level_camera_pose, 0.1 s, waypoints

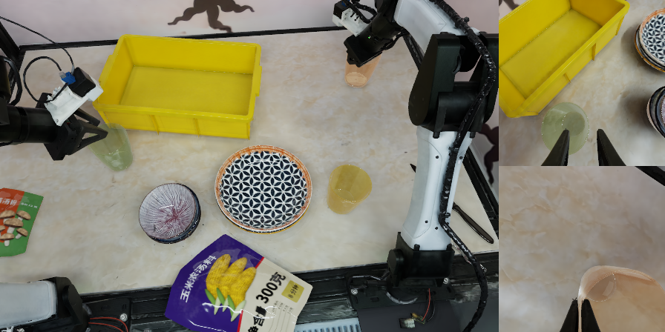R 256 624 676, -18 92 35, 81 -6 58, 5. L -288 541 401, 53 70 47, 60 8 -79, 25. Camera 715, 0 86 51, 100 0 0
R564656419482592535581494558005 L428635350553570547560508421025

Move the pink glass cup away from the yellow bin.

R564655420481591538580492559000 L428635350553570548560508421026
